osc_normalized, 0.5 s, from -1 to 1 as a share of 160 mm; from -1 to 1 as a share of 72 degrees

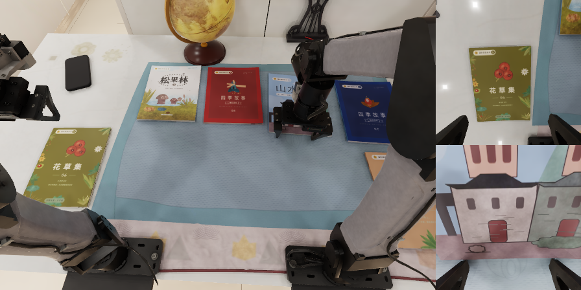R 315 -184 12, -2 0 -100, -7 -100 0, 92. L 233 397 176, 24 -1 -97, 0 -100 1, 92. Camera -45 -5 545, 51 5 -86, 5 -100 -2

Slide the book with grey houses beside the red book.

[0.084, -0.015, -0.001, 0.000, 0.001, 0.010, -1.00, 0.000, 0.000, 0.000, 0.000, 0.000, 0.000, -1.00]
